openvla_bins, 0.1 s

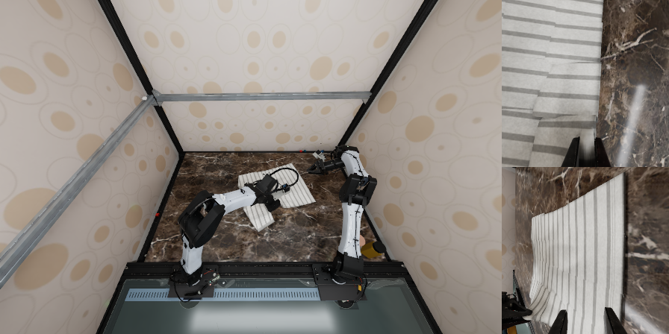R 357 25 905, -79 30 53, 61 34 72, 31. L 142 194 783, 62 41 67, 35 62 -70, 12. Camera 797, 0 -64 -77

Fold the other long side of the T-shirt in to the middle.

128 128 128 128 128 128 85 124 119 128 124 128 129 0
